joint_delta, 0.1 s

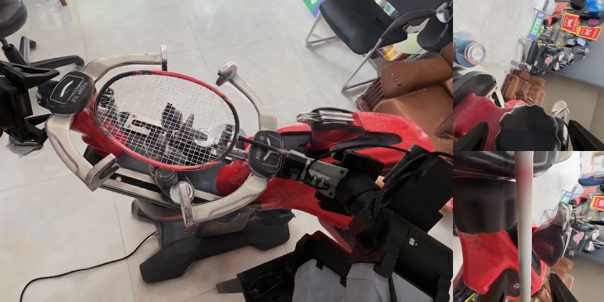R joints -54 18 25 -50 -21 -103, 157 -333 1061, 69 -34 -64, 53 -37 76, 46. L joints 2 110 56 19 52 -70, 449 116 1024, 52 -76 -38, 35 -21 91, 88. Camera 47 -6 1479, 39 -30 -87, -34 -92 17

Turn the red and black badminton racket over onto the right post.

R512501500499509512501 L500504499507497495501
